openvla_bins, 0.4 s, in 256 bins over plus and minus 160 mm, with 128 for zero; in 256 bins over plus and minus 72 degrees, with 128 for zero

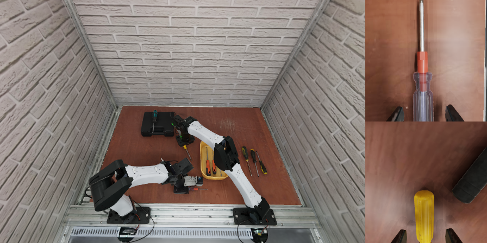R 13 147 1000, -4 55 84, 92 -30 24, 41. L 19 355 827, 37 62 69, -2 75 -66, 40. Camera 891, 1 -63 -77

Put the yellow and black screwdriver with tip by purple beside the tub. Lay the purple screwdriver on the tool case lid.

128 128 128 128 128 128 112 127 129 129 128 128 128 113
